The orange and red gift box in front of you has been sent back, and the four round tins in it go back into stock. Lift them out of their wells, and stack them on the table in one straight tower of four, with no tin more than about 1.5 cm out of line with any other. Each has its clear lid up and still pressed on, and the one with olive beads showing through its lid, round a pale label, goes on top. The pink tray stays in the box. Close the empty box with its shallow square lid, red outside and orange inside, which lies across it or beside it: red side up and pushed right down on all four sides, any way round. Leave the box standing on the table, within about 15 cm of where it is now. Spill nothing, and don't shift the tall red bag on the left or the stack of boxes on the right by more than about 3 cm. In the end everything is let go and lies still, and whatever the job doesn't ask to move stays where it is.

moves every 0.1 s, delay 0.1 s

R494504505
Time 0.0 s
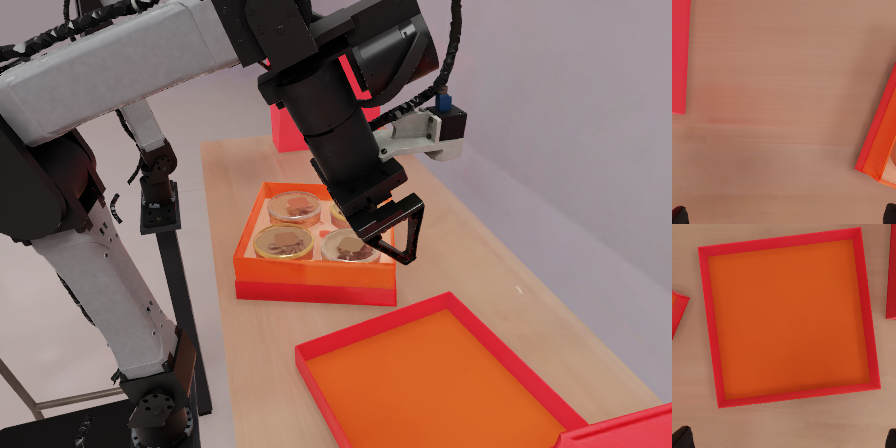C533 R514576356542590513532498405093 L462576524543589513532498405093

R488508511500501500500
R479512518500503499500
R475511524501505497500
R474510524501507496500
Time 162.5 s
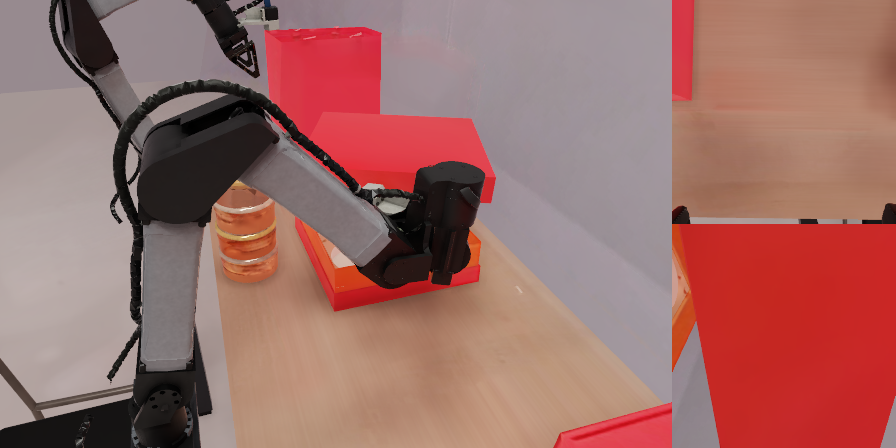C533 R536590412508500600495400501037 L453580526543589513530499405092

R503519501501500497490
R503521501
R502528500501499504490
R501523501501499503490
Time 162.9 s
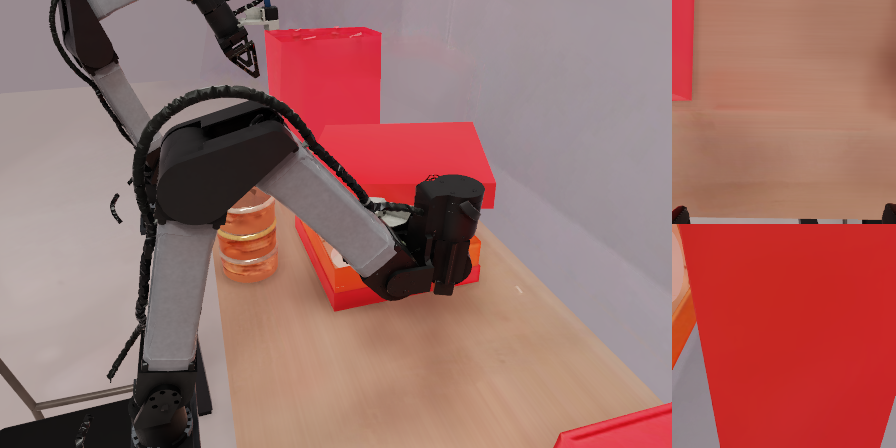C533 R537598413508501600493400501037 L453580526543589513530499405092

R501522501
R499518500502499503490
R498514500
R498510500
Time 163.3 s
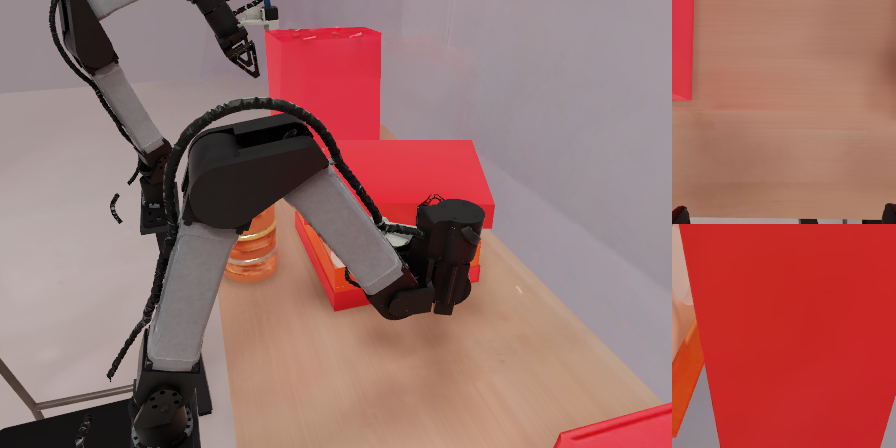C533 R538605413508501600494400501037 L453580526543589513530499405092

R498508500
R498507500501499503490
R497507500501499504490
R497505500501499504490
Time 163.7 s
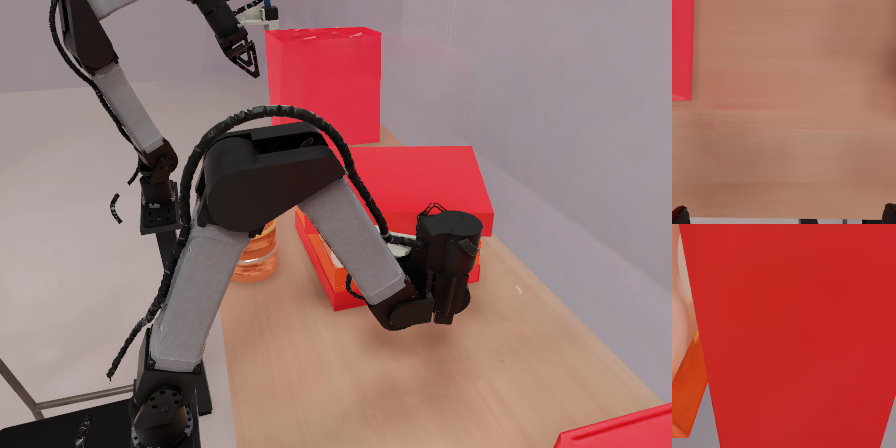C533 R539608413508500600493400501037 L453580526543589513530499405092

R497507500501499504490
R497509499501499504490
R496507499501499503490
R496504499501499503490
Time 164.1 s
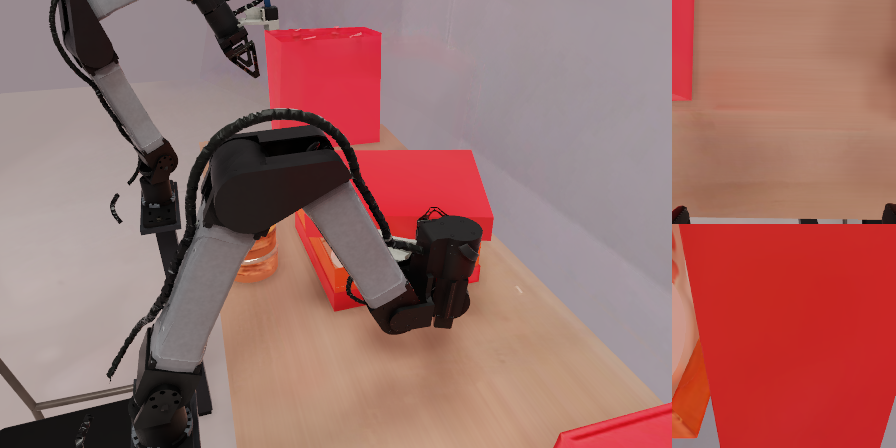C533 R539611413508501600494400501037 L453580526543589513530499405092

R496501499502499503490
R497499500502499503490
R497500500501499503490
R497500499501499504490
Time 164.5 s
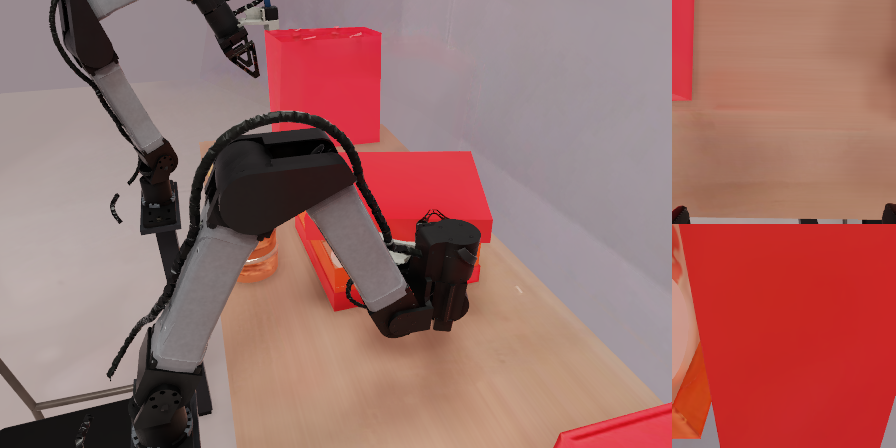C533 R539611413508500600493400501037 L453580526543589513530499405092

R497500499501499504490
R497500499501499504490
R496500500501499504490
R497500499501499504490
R496500499501499504490
R496500499501499504490
R496500499501499504490
R497500499501499504490
R497500499501499504490
R497499500501500504490
R497499500501500503490
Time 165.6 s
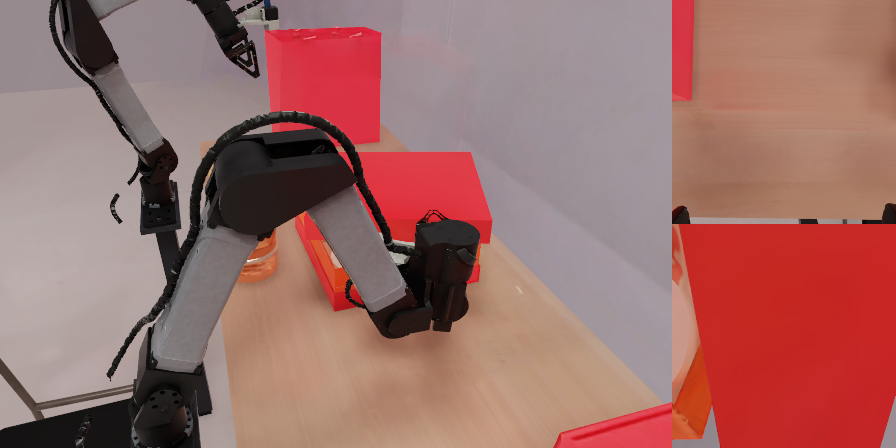C533 R538611413508500600494400501037 L453580526543589513530499405092

R497499500501499503490
R498498500
R498498500
R498498500
R498498500
R498498500
R498498500
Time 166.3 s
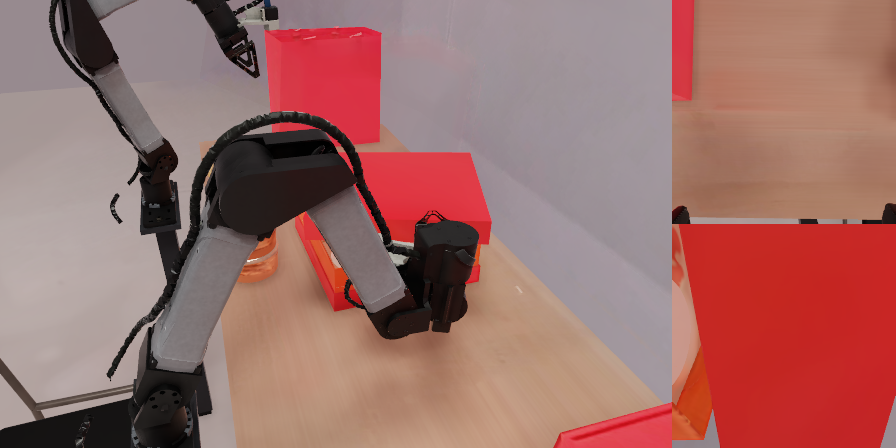C533 R538611413508500600495400500037 L453580526543589513530499405092

hold
hold
hold
hold
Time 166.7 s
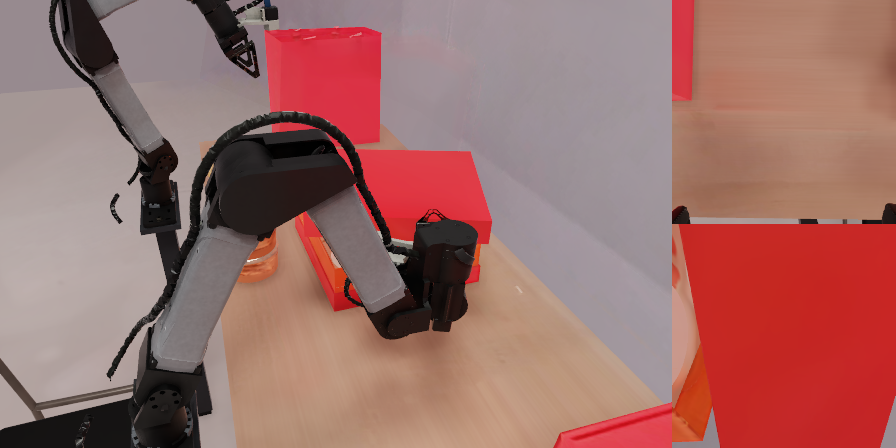C533 R538611413508499600496400500037 L453580526543589513530499405092

hold
hold
R500507500
R500513501500499501490
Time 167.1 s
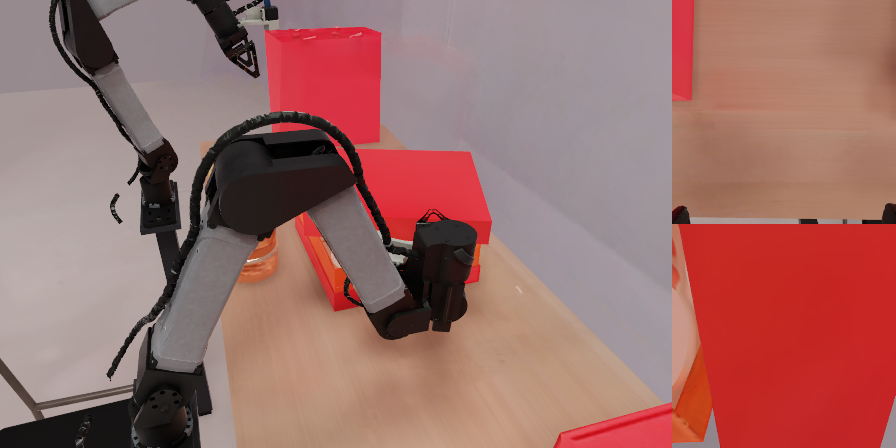C533 R538611413508499600496400499037 L453580526543589513530499405092

R501524501501498502490
R501530501501497503490
R500524501501497501490
R501516501
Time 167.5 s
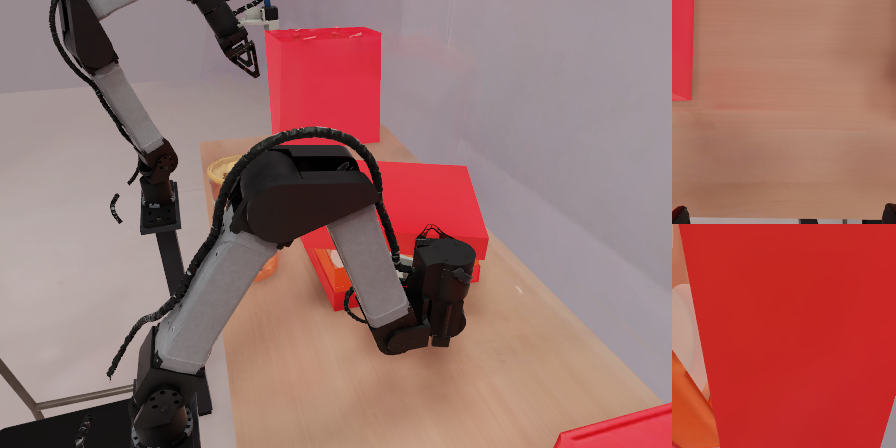C533 R538622413506500600502400500037 L453580526543589513530499405092

R502507501502498497490
R502507501502498497490
R503508501
R502509501
